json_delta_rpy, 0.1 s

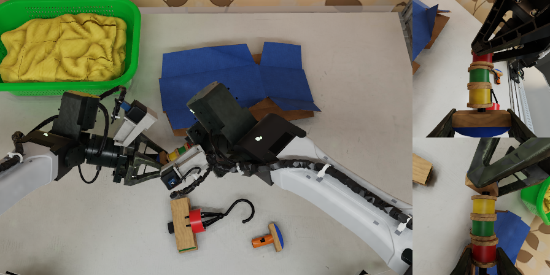R 291 -7 159, 34 41 -85, 66 54 52, 29. L 264 65 132, -7 -94 -34, -79 -15 59, 57. Camera 14 -27 834, 40 1 -92, 0 -100 -1

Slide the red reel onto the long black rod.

{"right": {"position": {"x": -1.4, "y": 0.7, "z": -1.3}, "rotation": {"roll": -0.1, "pitch": 0.0, "yaw": 0.1}, "grip": 0.00}, "left": {"grip": 0.17}}
